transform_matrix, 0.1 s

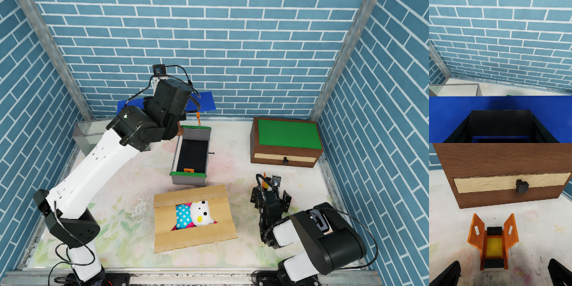R 313 -293 51, 88 -28 -39, -29 -96 4, 94. L 400 79 429, 93 16 -34, 17 -98 1, 56. Camera -132 -48 875, 64 -2 -77, -1 -100 2
right matrix: 0.386 -0.290 0.876 0.313 -0.081 -0.956 -0.281 -0.293 0.919 0.037 -0.393 0.051; gripper: 0.094
left matrix: 0.336 0.173 0.926 0.400 0.065 -0.985 0.160 0.079 0.940 0.007 -0.342 0.429; gripper: 0.056

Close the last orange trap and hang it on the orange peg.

right matrix: 0.340 -0.259 0.904 0.332 -0.085 -0.966 -0.244 -0.287 0.937 0.006 -0.350 0.058
left gripper: 0.014
